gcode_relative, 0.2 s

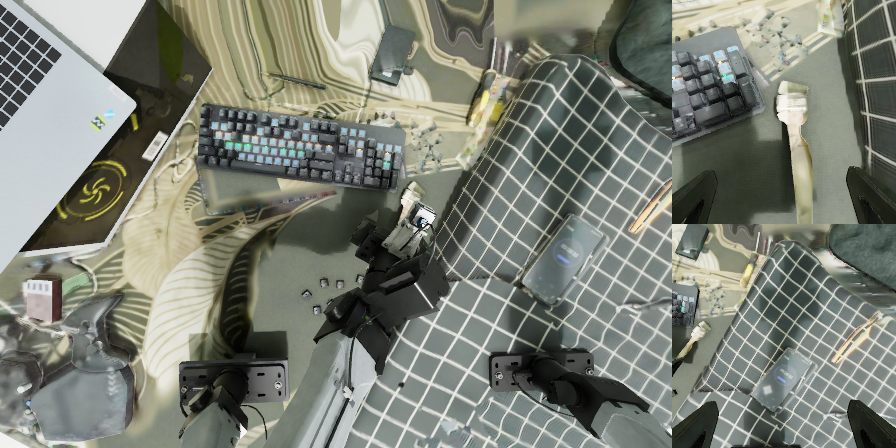R 275 -344 374, 45 -1 -89, 1 -100 1, 92. L 290 -24 81, 56 -35 -75, -51 -86 2, 92. Camera 317 99 605, -3 -1 -100, -3 -100 1

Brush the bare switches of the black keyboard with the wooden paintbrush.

T1 G91 G1 X2.6 Y1.2 Z-0.6 A0.1 B-0.1 C0.3 S92.2
T2 G91 G1 X2.2 Y-11.0 Z-20.0 A1.3 B1.5 C-0.4 S73.9
